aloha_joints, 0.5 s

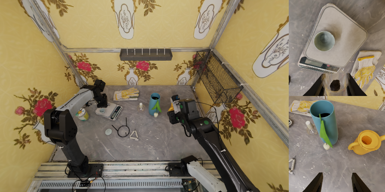R joints 16 55 59 -50 0 0, 268 -230 243, 67 19 -72, 27 -96 0, 46. L joints -9 110 93 -59 -3 -110, 419 250 128, 25 1 -97, 95 20 25, 34. Camera -60 -59 800, 64 0 -77, -1 -100 -1
[-0.152, 1.913, 1.631, -1.033, -0.044, -1.920, 0.38, 0.276, 0.957, 1.023, -0.867, -0.007, 0.005, 0.53]

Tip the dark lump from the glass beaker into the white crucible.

[-0.152, 1.907, 1.634, -1.047, -0.048, -1.918, 0.00, 0.276, 0.957, 1.023, -0.867, -0.007, 0.005, 0.51]
